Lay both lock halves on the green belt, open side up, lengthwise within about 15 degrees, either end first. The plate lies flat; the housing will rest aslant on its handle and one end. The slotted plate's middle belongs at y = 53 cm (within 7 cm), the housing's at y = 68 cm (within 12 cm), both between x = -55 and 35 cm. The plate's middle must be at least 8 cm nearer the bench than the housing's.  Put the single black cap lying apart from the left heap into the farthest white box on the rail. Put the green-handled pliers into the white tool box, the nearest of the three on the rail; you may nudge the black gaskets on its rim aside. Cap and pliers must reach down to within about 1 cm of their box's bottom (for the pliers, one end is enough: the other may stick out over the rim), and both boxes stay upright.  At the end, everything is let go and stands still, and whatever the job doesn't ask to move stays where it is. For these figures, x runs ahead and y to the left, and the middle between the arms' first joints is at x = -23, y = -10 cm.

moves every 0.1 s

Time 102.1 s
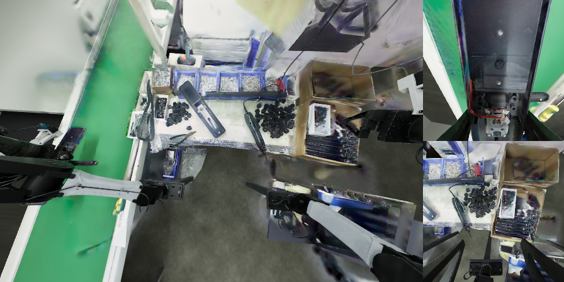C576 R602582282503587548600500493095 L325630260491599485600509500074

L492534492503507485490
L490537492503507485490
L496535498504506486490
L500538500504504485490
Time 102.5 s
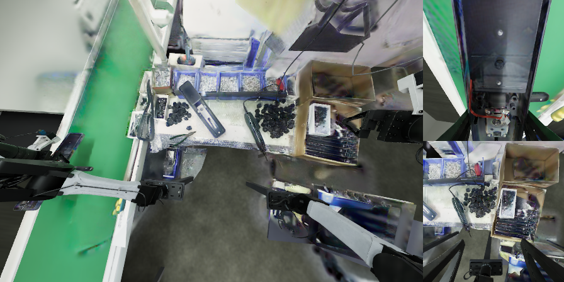C576 R602582282503587548600500493095 L317634255492598482600508496074

L506539503505504484490
L506539506506504484490
L509536508506503485490
L511536508507502486490
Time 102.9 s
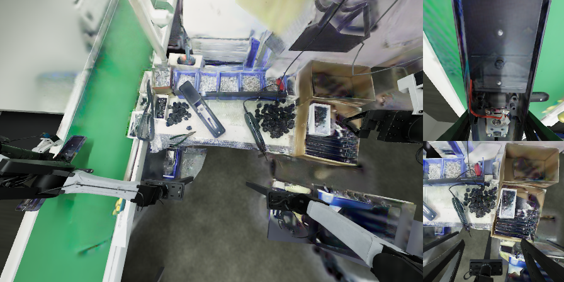C576 R602582282503587548600500493095 L315638253493598481600506494074

L513534508507502486490
L513534508507502487490
L514536508507501486490
L515538508507501486490
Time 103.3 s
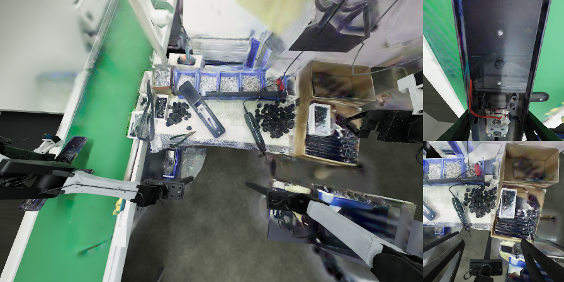C576 R602582282503587548600500493095 L314640253493598481600506494074

L515537508507501486490
L515539508507501486490
L516535508507501486490
L516533509507501486490
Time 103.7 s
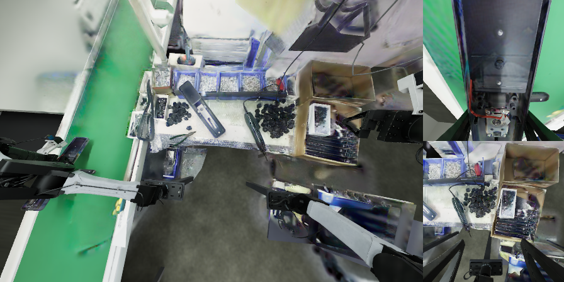C576 R602582282503587548600500493095 L313643252493598481600506494074

L517530509507501486490
L517530509507501486490
L518530509507501486490
L518530509507501486490
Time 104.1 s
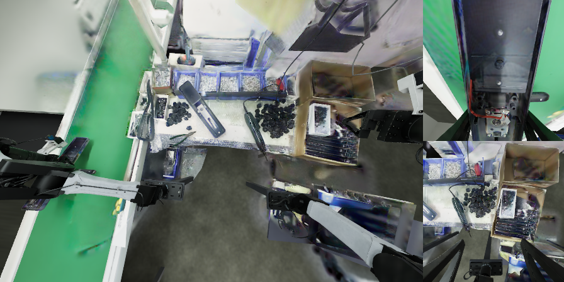C576 R602582282503587548600500493095 L313644252494598481600505494074

L517528509507501486490
L516523510506501488490
L513513509506501491490
L509500509505500495490
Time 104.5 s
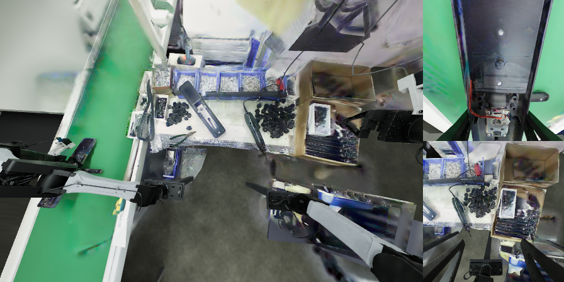C576 R602582282503587548600500493095 L316651253503599484600496493074

L507496507503500497490
L505496506503500498490
L502496503
L499496502
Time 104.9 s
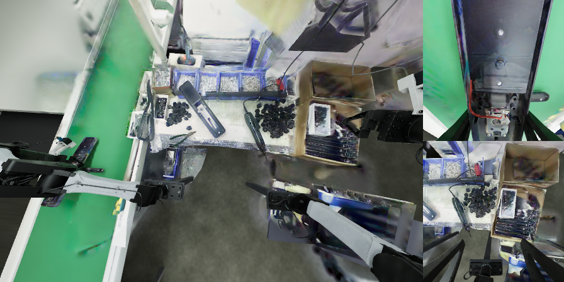C576 R602582282503587548600500493095 L318651254506599486600493493074

L498496501
L498497501
L499498500
L499498500
L499498500
L499498500
L499498500
L499498499
L499498499
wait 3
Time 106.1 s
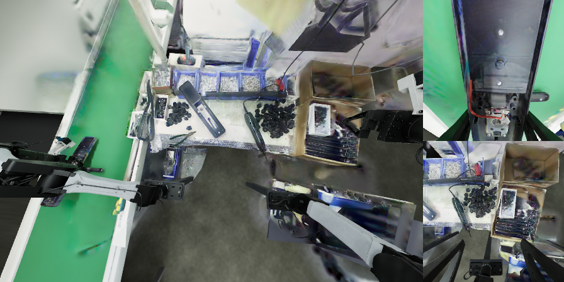C576 R602582282503587548600500493095 L317651254505599486600494493074

L499498500500500501521
L499499500500500501521
L499499500500500501519
L501508499
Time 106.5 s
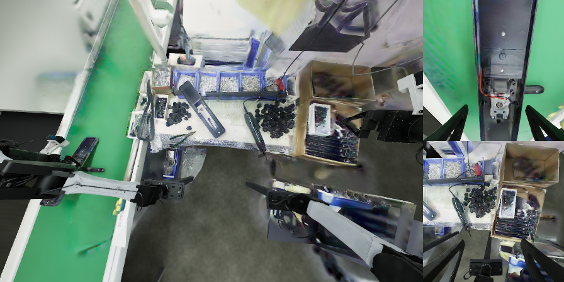C576 R602582282503587548600500493095 L316645254500599488600499493094

L504520499498500496500
L504523498498500495500
L504523498498500495500
L502520499498500496500
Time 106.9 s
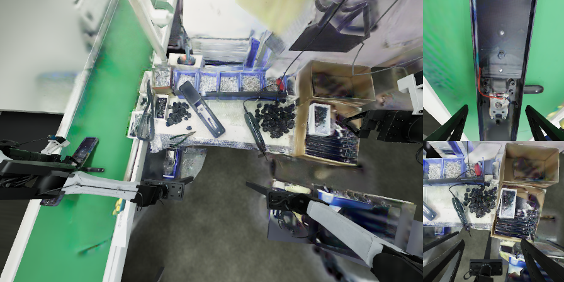C576 R602582282503587548600500493095 L317646254502599487600497493094

L502518500499500496500
L501512500
L500504500
hold
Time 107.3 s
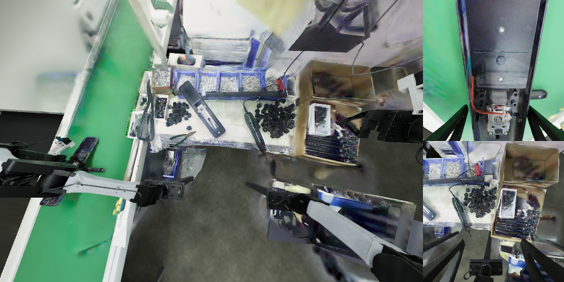C576 R602582282503587548600500493095 L317650254505599486600494493094

L499497501
L499497501
L499497501
L499497501
L499497501
L499497501
hold
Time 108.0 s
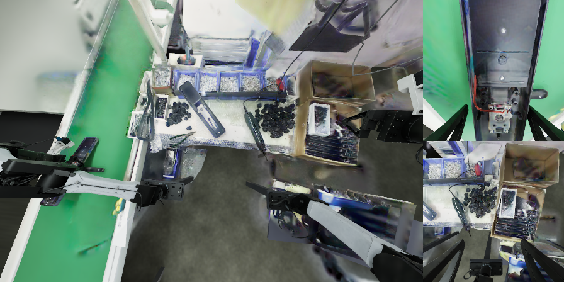C576 R602582282503587548600500493095 L317650254504599486600495493094

hold
L502500500
L502500500
L502500500
L502488503500500501500
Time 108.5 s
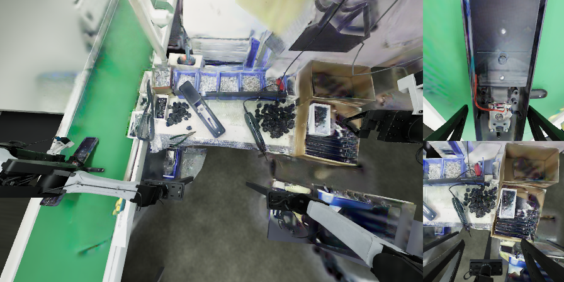C576 R602582282503587548600500493095 L317650254504599486600495493094

L502476506500500503500
L511461514502498504500
L522452521503497505500
L536457525504496503500
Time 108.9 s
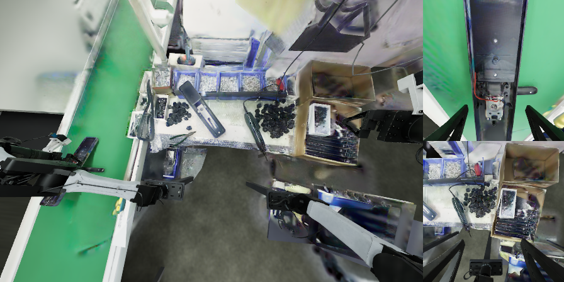C576 R602582282503587548600500493095 L320643257504599487600495494094

L542464525504495502500
L541475522505493502500
L523487515504494503500
L522492515504493502500
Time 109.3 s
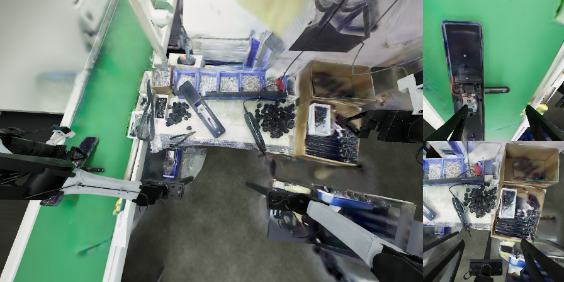C576 R602582282503587548600500493095 L334637263507599489600492497094

L525492518504493503500
L535490521504493502500
L525486519504494504500
L523485519505494505500
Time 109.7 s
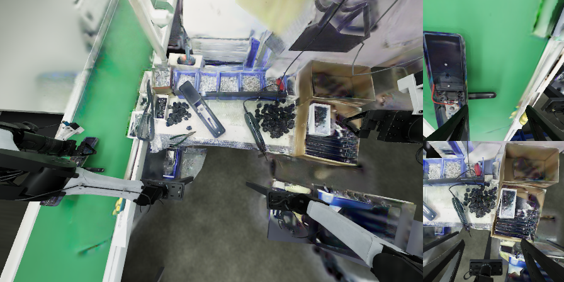C576 R602582282503587548600500493095 L344636268510599490599490501094

L526488518506493505500
L535491519505492504500
L524490517505494505500
L524489520506494505500
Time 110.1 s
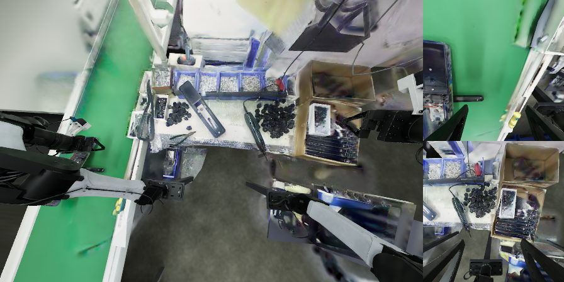C576 R602582282503587548600500493095 L355635273510599493599490505094

L526491519506493505500
L536492519506492504500
L525491516506493504500
L525490518506493504500
